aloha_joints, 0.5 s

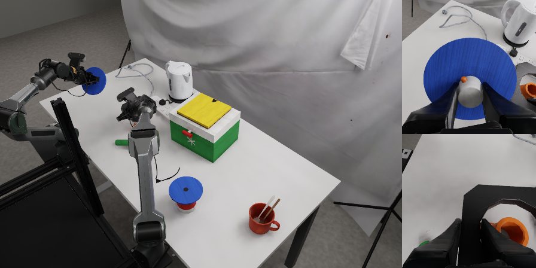R joints 38 137 -118 42 40 -63, 277 261 135, 1 76 -65, 100 3 5, 26. L joints 28 42 -43 1 48 -5, 199 405 270, 66 33 -67, 50 -86 7, 30. Camera -230 -798 1037, 49 55 -68, 75 -67 0
[0.489, 0.741, -0.748, 0.014, 0.844, -0.089, 0.30, 0.666, 2.388, -2.054, 0.731, 0.700, -1.093, 0.26]

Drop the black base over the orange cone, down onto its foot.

[0.489, 0.741, -0.748, 0.014, 0.844, -0.089, 0.18, 0.663, 2.420, -2.021, 0.802, 0.674, -1.148, 0.11]
